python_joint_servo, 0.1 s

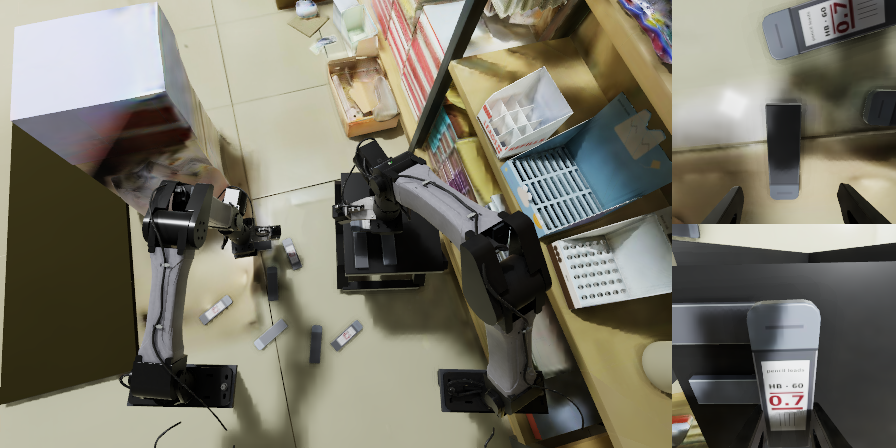R joints 31 128 96 -59 1 -62, 357 -97 348, -1 -2 -100, 100 5 -1, 31. L joints -4 164 86 -9 8 76, 383 271 60, 2 -13 -99, -99 -16 0, 69. Camera 72 8 1158, 33 0 -94, 2 -100 0
right.servo_j([0.541, 2.229, 1.682, -1.030, 0.015, -1.082])
right.gripper.move(0.031)
left.servo_j([-0.065, 2.869, 1.497, -0.152, 0.135, 1.332])
left.gripper.move(0.069)

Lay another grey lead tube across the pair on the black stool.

right.servo_j([0.542, 2.227, 1.668, -1.015, 0.015, -1.080])
right.gripper.move(0.000)
left.servo_j([-0.063, 2.878, 1.502, -0.149, 0.131, 1.332])
left.gripper.move(0.070)
